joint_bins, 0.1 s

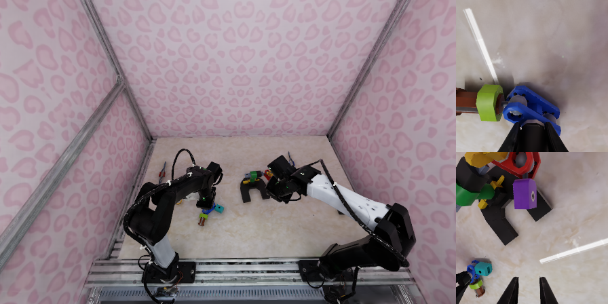R joints 37 83 66 -52 0 69, 262 -110 141, 28 22 -93, -49 -80 -34, 20. L joints -28 98 63 -55 0 -107, 258 166 46, -1 0 -100, 98 -18 -1, 25. Camera -133 67 872, 66 0 -75, -1 -100 -1

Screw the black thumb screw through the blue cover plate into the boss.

128 128 128 128 128 128 53 128 129 127 128 128 129 0
